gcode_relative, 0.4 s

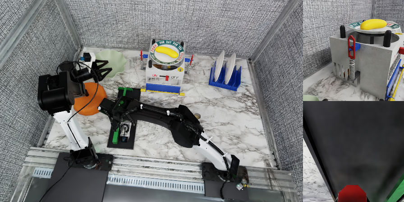R 220 158 49, 36 0 -93, 0 100 0, 20. L 429 285 192, 53 -85 2, -85 -53 0, 50. Camera -161 22 871, 51 3 -86, 9 -100 1

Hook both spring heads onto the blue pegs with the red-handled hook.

T1 G91 G1 X-0.5 Y0.4 Z-13.4 A0.0 B0.0 C0.1 S0.0
T2 G91 G1 X0.0 Y0.0 Z0.0 A0.0 B0.0 C0.0 S50.4
